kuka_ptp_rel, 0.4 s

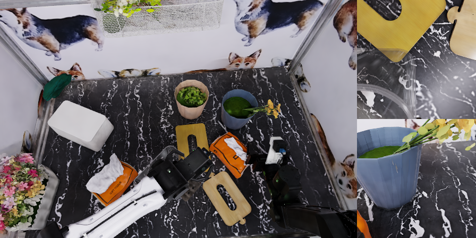R joints 0 86 7 64 3 3, 344 -306 93, 97 -3 -25, -4 -100 -4, 93. L joints -56 105 86 -57 -6 -6, 237 -13 120, 22 -13 -97, -74 -67 -8, 3. Camera 79 5 843, 47 -2 -88, -8 -100 -2

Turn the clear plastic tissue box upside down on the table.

L: PTP_REL {A1 2.10, A2 -1.50, A3 0.01, A4 9.05, A5 -9.25, A6 -1.42}
L: GRIP(0.0)
